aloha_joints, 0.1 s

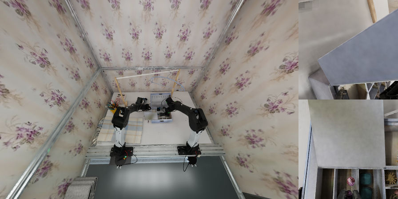R joints 21 109 75 -43 -35 -67, 329 -75 71, -3 60 -80, 100 4 0, 9. L joints -20 118 73 -6 42 -27, 420 32 66, 22 -78 -58, -25 -62 74, 0. Camera -124 59 886, 64 -1 -77, -2 -100 0
[-0.352, 2.052, 1.279, -0.103, 0.730, -0.477, 0.00, 0.362, 1.899, 1.300, -0.745, -0.612, -1.171, 0.10]

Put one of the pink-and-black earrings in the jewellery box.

[-0.354, 2.067, 1.281, -0.128, 0.713, -0.470, 0.00, 0.363, 1.908, 1.297, -0.733, -0.606, -1.168, 0.03]
